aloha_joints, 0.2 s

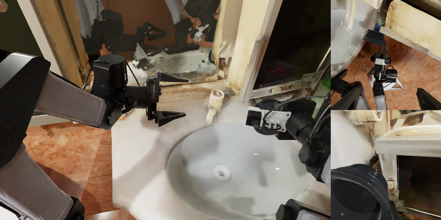R joints -21 53 14 15 -21 -99, 305 -276 132, 92 3 -38, 38 0 92, 11. L joints -16 92 34 44 67 -108, 289 -10 173, 11 -99 -11, 52 -4 85, 85. Camera -84 22 543, 67 2 -74, 2 -100 0
[-0.283, 1.597, 0.591, 0.770, 1.166, -1.884, 0.92, -0.367, 0.921, 0.251, 0.259, -0.360, -1.721, 0.12]

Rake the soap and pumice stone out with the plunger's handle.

[-0.283, 1.597, 0.591, 0.770, 1.166, -1.884, 0.93, -0.346, 0.987, 0.282, 0.181, -0.317, -1.737, 0.00]
